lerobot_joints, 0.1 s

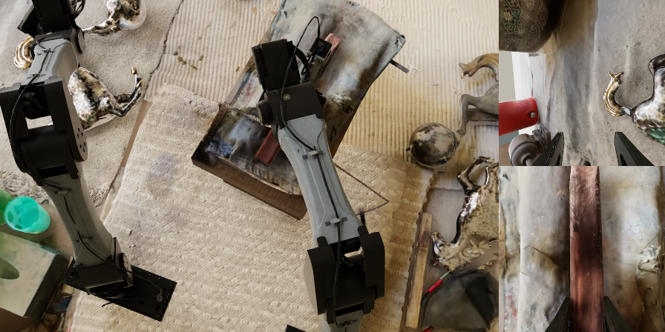R joints 35 116 106 -57 20 41, 424 9 296, 50 -6 -86, -16 -99 -3, 31. L joints 32 127 87 -4 -28 51, 435 590 196, 28 74 -61, 2 -65 -76, 49. Camera 24 -43 1229, 25 9 -96, 35 -94 0
{"right_j1.pos": 35.3, "right_j2.pos": 116.0, "right_j3.pos": 105.8, "right_j4.pos": -56.5, "right_j5.pos": 19.5, "right_j6.pos": 40.6, "right_grip.pos": 33, "left_j1.pos": 32.5, "left_j2.pos": 127.4, "left_j3.pos": 86.9, "left_j4.pos": -3.6, "left_j5.pos": -28.0, "left_j6.pos": 51.1, "left_grip.pos": 53}

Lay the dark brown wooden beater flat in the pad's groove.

{"right_j1.pos": 35.1, "right_j2.pos": 116.0, "right_j3.pos": 105.9, "right_j4.pos": -56.4, "right_j5.pos": 19.5, "right_j6.pos": 40.4, "right_grip.pos": 52, "left_j1.pos": 32.5, "left_j2.pos": 127.4, "left_j3.pos": 86.9, "left_j4.pos": -3.6, "left_j5.pos": -28.0, "left_j6.pos": 51.1, "left_grip.pos": 55}
